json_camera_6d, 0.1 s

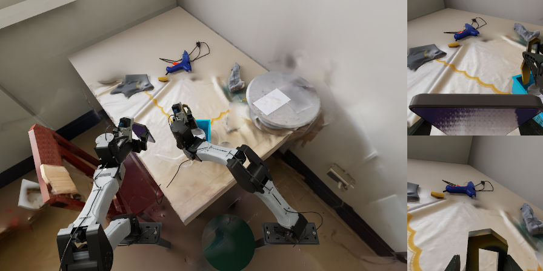R -84 -111 984, -2 -79 61, 96 -19 -21, 41. L -267 -22 881, 26 -63 73, 96 24 -13, 85. Camera 960, -3 -50 -86
{"right": {"position": [-0.084, -0.111, 0.984], "rotation": [-0.278, -0.578, -0.767, 0.960, -0.186, -0.208], "gripper": 0.041}, "left": {"position": [-0.267, -0.022, 0.881], "rotation": [0.090, -0.735, -0.672, 0.962, 0.240, -0.134], "gripper": 0.085}}

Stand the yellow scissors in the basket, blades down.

{"right": {"position": [-0.084, -0.096, 1.012], "rotation": [-0.309, -0.594, -0.743, 0.951, -0.207, -0.230], "gripper": 0.020}, "left": {"position": [-0.267, -0.022, 0.881], "rotation": [0.090, -0.735, -0.672, 0.961, 0.241, -0.135], "gripper": 0.070}}
